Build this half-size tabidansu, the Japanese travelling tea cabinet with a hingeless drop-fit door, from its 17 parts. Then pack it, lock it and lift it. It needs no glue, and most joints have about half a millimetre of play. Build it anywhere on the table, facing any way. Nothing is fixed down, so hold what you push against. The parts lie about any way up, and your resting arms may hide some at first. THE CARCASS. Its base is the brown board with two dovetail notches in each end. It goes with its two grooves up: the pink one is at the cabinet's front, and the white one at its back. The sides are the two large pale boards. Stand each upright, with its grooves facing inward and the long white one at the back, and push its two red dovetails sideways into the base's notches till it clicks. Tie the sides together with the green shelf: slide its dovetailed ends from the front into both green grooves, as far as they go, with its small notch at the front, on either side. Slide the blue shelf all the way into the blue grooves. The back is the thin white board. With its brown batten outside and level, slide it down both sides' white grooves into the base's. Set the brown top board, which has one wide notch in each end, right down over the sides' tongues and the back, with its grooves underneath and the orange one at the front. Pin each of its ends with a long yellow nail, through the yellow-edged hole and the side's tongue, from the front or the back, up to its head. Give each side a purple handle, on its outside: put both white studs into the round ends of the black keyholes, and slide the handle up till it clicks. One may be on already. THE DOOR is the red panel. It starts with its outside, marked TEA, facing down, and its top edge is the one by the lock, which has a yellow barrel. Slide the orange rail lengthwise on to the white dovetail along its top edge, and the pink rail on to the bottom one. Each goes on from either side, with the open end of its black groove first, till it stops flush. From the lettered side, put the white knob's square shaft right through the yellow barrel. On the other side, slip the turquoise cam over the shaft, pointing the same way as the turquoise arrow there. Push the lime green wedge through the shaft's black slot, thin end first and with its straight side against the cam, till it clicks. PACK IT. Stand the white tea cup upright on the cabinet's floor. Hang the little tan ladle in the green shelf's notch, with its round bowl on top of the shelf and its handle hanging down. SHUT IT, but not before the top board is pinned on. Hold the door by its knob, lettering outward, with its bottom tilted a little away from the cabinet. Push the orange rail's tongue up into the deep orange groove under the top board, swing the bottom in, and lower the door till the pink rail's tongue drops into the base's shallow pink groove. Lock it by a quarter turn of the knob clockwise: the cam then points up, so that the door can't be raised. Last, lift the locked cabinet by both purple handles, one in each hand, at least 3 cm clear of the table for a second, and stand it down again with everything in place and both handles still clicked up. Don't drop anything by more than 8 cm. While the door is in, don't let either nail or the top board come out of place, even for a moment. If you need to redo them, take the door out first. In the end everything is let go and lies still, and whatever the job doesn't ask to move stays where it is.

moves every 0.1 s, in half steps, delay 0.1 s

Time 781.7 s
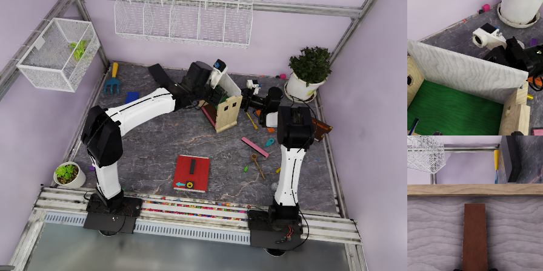C560 R536695412408500540500600499018 L522670394560556558572495430047

R498512500
R498512500
R498512500
R498514500
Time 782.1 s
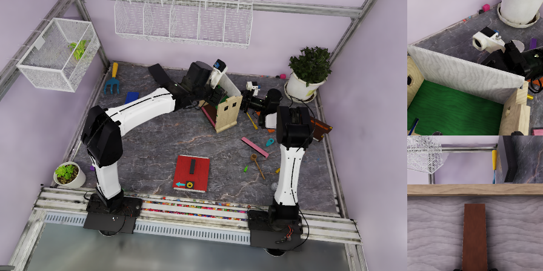C560 R536698412408500540500600499018 L522670394560556558572495430047

R498512500
R498512500
R498512500
R498512500
